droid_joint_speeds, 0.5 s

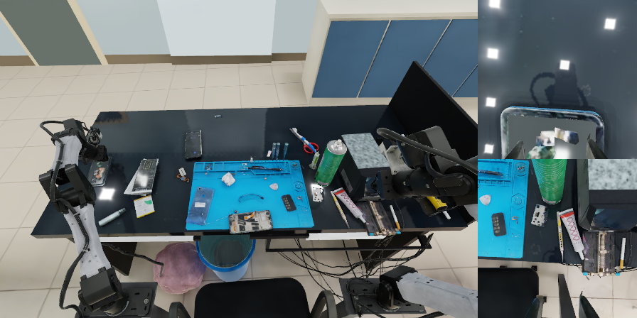R joints 21 63 85 -84 10 16, 213 -345 290, 52 2 -86, 5 -100 1, 28. L joints 25 156 147 -59 5 20, 553 645 21, 38 9 -92, 8 -99 -6, 44. Camera -126 17 821, 64 1 -77, -1 -100 -2

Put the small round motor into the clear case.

[0.00, 0.00, 0.00, 0.00, 0.00, 0.00, 0.69, -0.02, -0.18, -0.02, 0.00, 0.00, -0.02, 0.53]
